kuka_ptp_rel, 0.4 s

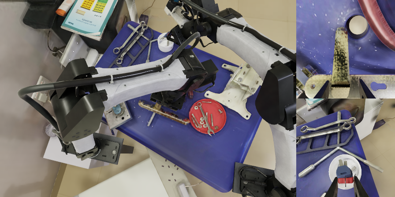R joints 35 140 119 -30 -23 -10, 467 96 77, 24 66 -71, 83 -52 -20, 23. L joints -52 112 84 -77 -7 -45, 201 85 68, -5 28 -96, -15 -95 -27, 45. Camera 33 35 664, 27 16 -95, 20 -97 -10

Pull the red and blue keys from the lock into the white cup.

R: PTP_REL {A1 0.00, A2 -0.06, A3 -0.13, A4 0.09, A5 0.00, A6 0.00}
R: GRIP(12.5)
L: PTP_REL {A1 -0.01, A2 -0.04, A3 -0.12, A4 0.10, A5 0.00, A6 -0.04}
L: GRIP(45.6)
